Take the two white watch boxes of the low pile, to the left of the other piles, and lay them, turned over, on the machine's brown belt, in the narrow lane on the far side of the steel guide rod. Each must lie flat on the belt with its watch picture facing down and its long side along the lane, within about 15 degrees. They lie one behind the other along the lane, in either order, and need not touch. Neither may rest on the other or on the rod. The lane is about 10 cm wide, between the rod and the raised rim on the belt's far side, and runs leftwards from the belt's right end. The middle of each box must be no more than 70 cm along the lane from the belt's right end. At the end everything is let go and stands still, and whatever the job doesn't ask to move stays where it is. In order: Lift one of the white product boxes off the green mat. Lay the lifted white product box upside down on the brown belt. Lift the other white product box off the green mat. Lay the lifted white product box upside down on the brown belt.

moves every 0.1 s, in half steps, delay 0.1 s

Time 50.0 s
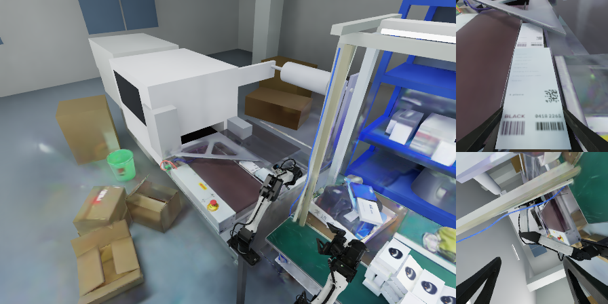C536 R608740422476517596464590475094 L574791563449556565579502561081

L506508502507500495490
L504514501505500497490
L504516498
L504516498
L504518498
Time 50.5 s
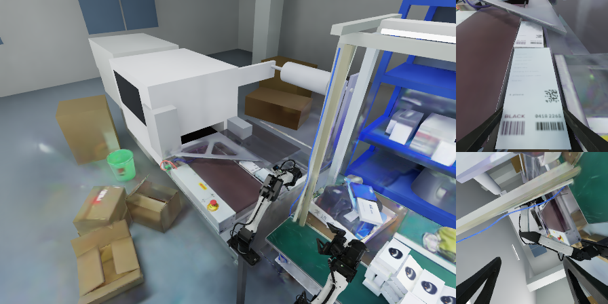C536 R608740422476517596464590475094 L575791564449556566579500561081

L504520498
L503520497503502500514
L503520497502502501514
L501516493499502502511
L502518488494502501500
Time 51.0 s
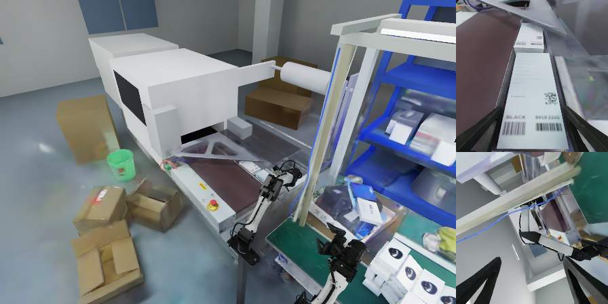C536 R608740422476517596464590475094 L574791565448553567578498562093

L505504488492504501500
L505488488490504500500
L510446485491504498500
L514410483493504496500
L511428480493504496500
